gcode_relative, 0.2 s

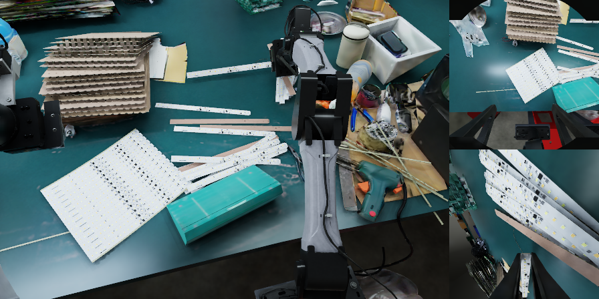R 649 -328 42, 66 4 -75, -75 6 -66, 17. L 274 231 310, 49 0 -87, -2 -100 -1, 92. Camera -108 7 717, 57 -13 -81, -23 -97 -1

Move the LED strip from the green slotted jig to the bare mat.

T1 G91 G1 X-0.5 Y3.0 Z-7.8 A0.0 B0.7 C0.0 S10.3
